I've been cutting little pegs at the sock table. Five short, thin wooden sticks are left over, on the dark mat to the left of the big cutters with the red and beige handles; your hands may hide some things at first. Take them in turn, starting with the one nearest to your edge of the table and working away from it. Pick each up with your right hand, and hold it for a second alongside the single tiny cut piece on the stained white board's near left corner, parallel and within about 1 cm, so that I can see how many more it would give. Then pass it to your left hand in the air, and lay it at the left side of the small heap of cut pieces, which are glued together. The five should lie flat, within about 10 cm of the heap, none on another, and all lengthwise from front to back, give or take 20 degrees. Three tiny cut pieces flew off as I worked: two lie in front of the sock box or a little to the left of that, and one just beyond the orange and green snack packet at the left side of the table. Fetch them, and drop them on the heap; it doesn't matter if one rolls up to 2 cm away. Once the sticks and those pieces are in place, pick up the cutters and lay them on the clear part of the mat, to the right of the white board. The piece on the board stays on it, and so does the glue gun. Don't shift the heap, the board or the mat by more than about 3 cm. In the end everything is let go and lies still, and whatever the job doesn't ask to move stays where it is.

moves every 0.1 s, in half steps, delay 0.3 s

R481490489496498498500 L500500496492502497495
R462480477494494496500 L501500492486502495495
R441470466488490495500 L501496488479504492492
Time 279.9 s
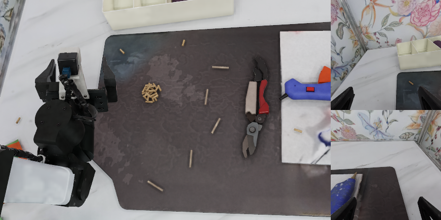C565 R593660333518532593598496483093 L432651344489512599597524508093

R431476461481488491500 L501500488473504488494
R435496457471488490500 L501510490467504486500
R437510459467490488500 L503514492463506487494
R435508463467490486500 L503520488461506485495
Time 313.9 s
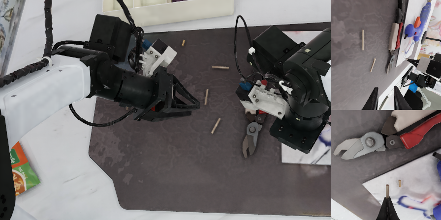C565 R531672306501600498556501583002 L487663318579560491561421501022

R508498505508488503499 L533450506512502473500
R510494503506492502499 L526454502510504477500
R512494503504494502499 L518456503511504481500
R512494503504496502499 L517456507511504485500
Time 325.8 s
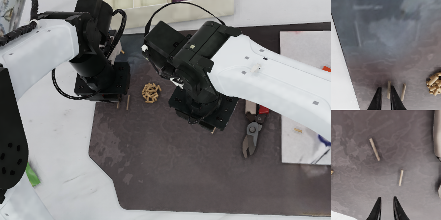C565 R488671316489599503588512453019 L442679334500600499600499492013

R527514486497504482500 L503444508506500500500
R525514488497504482500 L503446508508500499500
R525514488497504482500 L503448508508500499500
R525514488497502482500 L501448508508500497500
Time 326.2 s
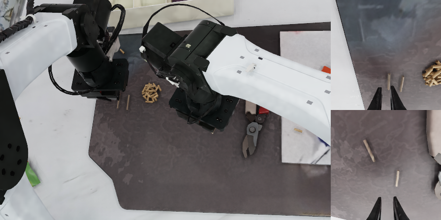C565 R489671316492600502587508451019 L442675334500600497600500492013

R525514488497502482500 L503448510508500497500
R525510488497502484500 L503454510508500497500
R523510488499502484500 L503460510508500497500
R521508488499502486500 L503464508508500497500
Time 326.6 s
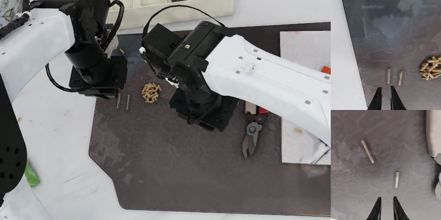C565 R489672316493600502587507451019 L442673334500600497600500493013

R516506493497502490500 L503464510510500497500
R512504495498502494500 L503464512510500497500
R506502500 L503464512510500497500
L503470510508500497500
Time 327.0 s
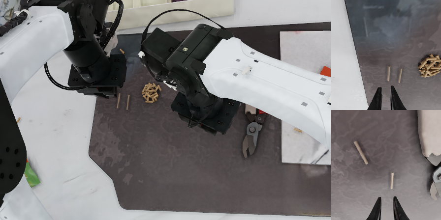C565 R491673315498600502587503450019 L442672334499600496600500493013

L500482506
L500496500
hold
hold
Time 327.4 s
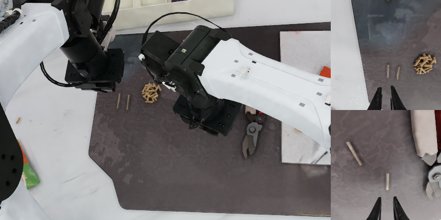C565 R492673314500600501587500450019 L442667335500600500600500492013

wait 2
R500510502
R500520502
R500520502
R502528498
R502530496
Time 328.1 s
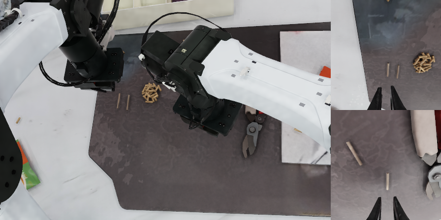C565 R492674314499600501587501450019 L442667335500600500600500492013

R504528496
R502526498
R502526498
R502528496
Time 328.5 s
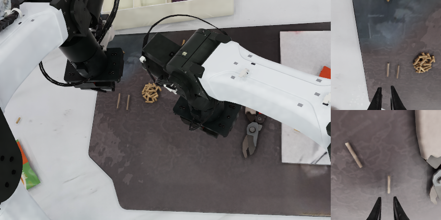C565 R492675314499600501587501450019 L442667335500600500600500492013

R504530496
R504532496
R506530496
R506526494
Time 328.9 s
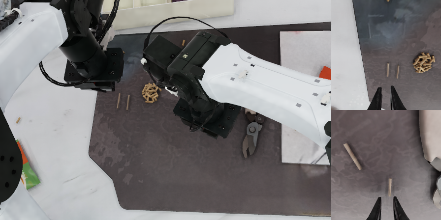C565 R492677315499600502587502450019 L442667335500600500600500492013

R504520494
R504516496
R504516496
R504516496
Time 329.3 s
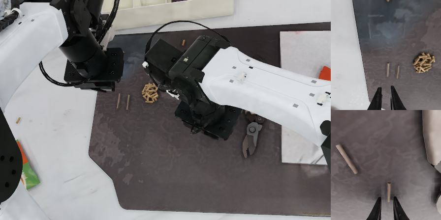C565 R492679314499600501587502450019 L442667335500600500600500492013

R504512496
R502508498
R502508498
R502504498498500498490
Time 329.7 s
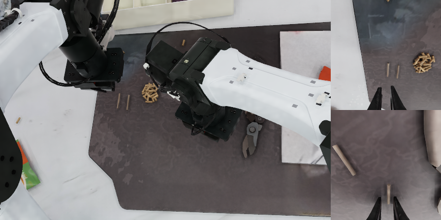C565 R492680314499600501587501450019 L442667335500600500600500492013

R500500500498500498490
R498500500498500500491
R494500504
R494500504
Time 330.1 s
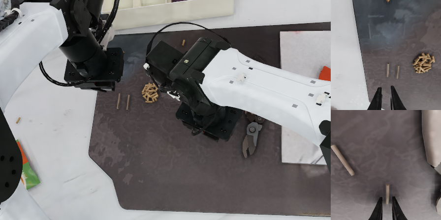C565 R493680314500600501587500450013 L442667335500600500600500492013

R494500502
R494500504
R494500504
R494500502500500502496
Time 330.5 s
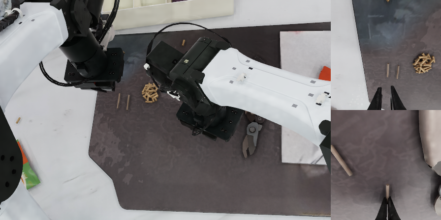C565 R493680314500600501587500450004 L442667335500600500600500492013

R494500502
R496500502
R496500502
R496500502
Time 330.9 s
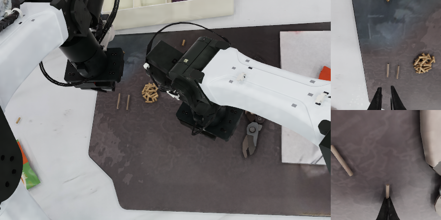C565 R493680314500600500587500450002 L442667335500600500600500492013

R496480502500496500499 L514494495499500492500
R498460502500492500499 L527490492499500484500
R502444500502476500499 L549480484498500470500
R516432493500460498499 L564472477499500458500
R531430486500450496499 L580462472498500450505
R541422485500444496499 L588456465498500444505
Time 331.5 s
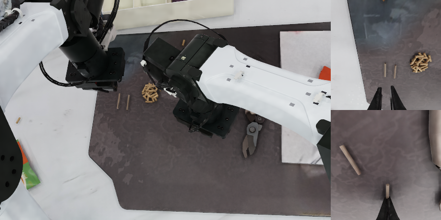C565 R491679315499600501587502451002 L444667335504600499600496492013

R551416486502440498499 L594454463498500440505
R559414484504438500499 L597458461497500438500
R567426479502436500499 L601460460497500438500
R570440477502436498499 L603462462497500436500
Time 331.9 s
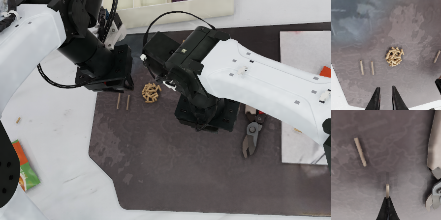C565 R493675315500600499596499471002 L454664332526597498596474493017

R569454479502436500499 L604462466497500436500
R567462481504436500499 L604462468499500434500
R563464485506436504499 L604464470499500434506
R559464488506434506499 L604462472501500434506
